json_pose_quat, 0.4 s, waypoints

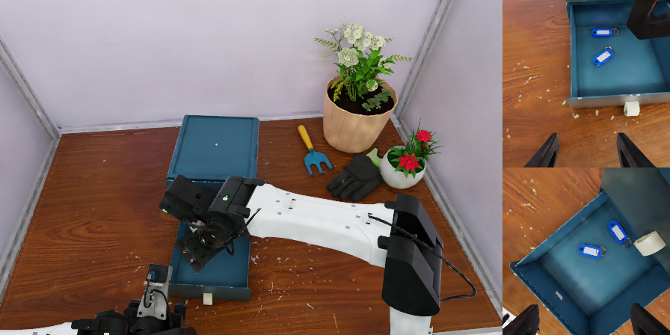R 228 69 142, 30 24 -92, 66 -75 2, 76. L 128 149 88, 71 -14 -69, -20 -98 0, 56. Camera -115 4 776, 65 -6 -76, -9 -100 0
{"right": {"position": [0.228, 0.069, 0.142], "rotation": [0.060, -0.917, -0.345, -0.188], "gripper": 0.076}, "left": {"position": [0.128, 0.149, 0.088], "rotation": [0.037, 0.915, -0.091, 0.392], "gripper": 0.056}}

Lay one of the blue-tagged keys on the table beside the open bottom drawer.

{"right": {"position": [0.233, 0.069, 0.171], "rotation": [0.078, -0.911, -0.337, -0.224], "gripper": 0.075}, "left": {"position": [0.118, 0.117, 0.054], "rotation": [0.028, 0.885, -0.060, 0.461]}}
